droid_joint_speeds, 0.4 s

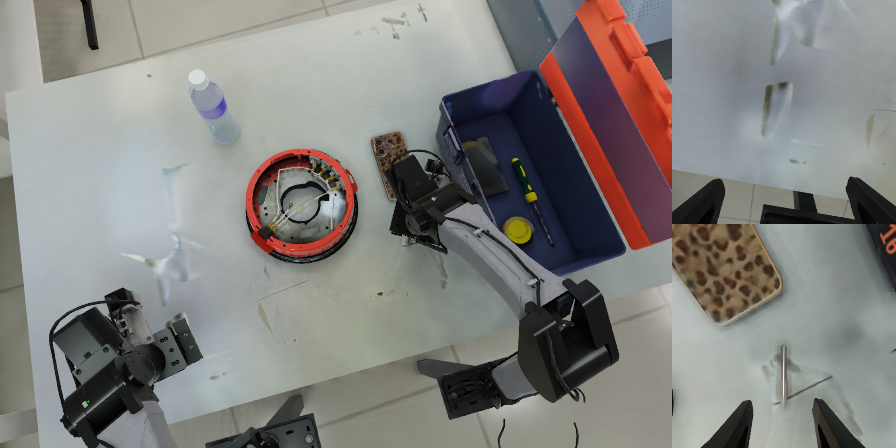R joints 15 100 69 -50 9 44, 334 -165 59, 17 -11 -98, -50 -87 1, 46. L joints 26 70 65 -70 5 14, 219 326 162, 24 4 -97, 20 -98 1, 89. Camera 153 49 949, 24 -7 -97, -26 -97 0

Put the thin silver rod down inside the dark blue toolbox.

[0.00, 0.08, -0.12, 0.19, 0.00, 0.00, 0.51, 0.00, 0.00, 0.00, 0.00, 0.00, 0.00, 0.02]
